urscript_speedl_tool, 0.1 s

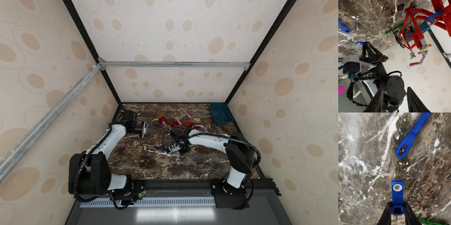R 97 742 282, 1 99 10, -32 -9 94, 20. L -88 592 343, 88 45 16, 9 -50 86, 34. Camera 793, 1 76 65, 100 -1 0

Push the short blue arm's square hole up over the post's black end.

speedl(in_tool([0.045, 0.047, -0.026, -0.52, 0.31, 0.21]), a=5) # right
rq_move(255) # right
speedl(in_tool([-0.007, 0.046, 0.026, 0.37, 0.13, 0.50]), a=5) # left
rq_move(176) # left
